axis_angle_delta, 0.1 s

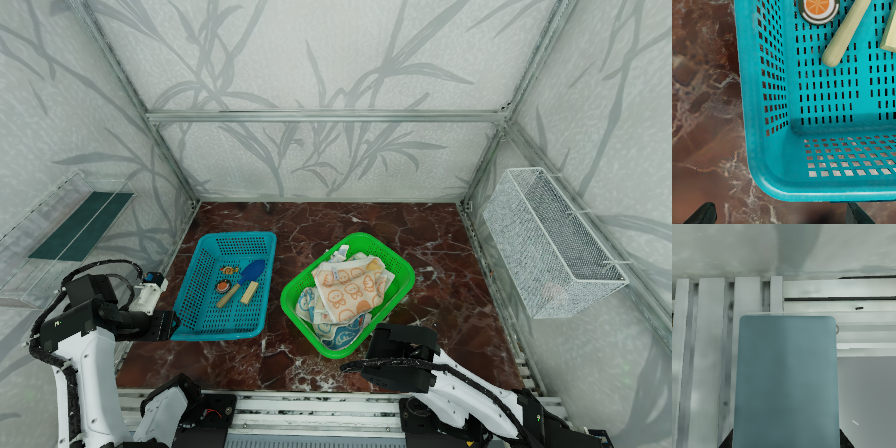R -44 -505 50, -1 -58 -82, -100 2 0, 42. L 161 379 166, 39 3 -92, -2 -100 -4, 65. Camera -68 -66 820, 64 3 -77, 2 -100 -2

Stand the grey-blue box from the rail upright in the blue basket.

right position: 0.0 0.0 0.0; gripper: 3.3
left position: -0.7 0.3 -0.6; rotation: -0.47 -0.01 0.88 5.1; gripper: 6.6
